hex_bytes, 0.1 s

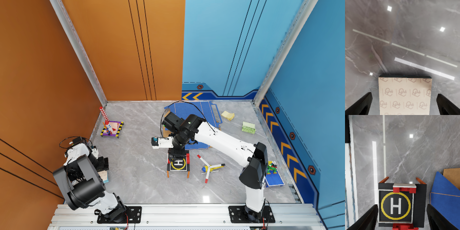R -14 694 359, -34 94 1, -1 -1 100, 72. L -405 840 326, -3 100 -1, 95 3 32, 89. Camera 875, -1 76 65, 100 1 0

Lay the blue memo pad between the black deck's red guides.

80080080080080080039A7FD80281D800800800084
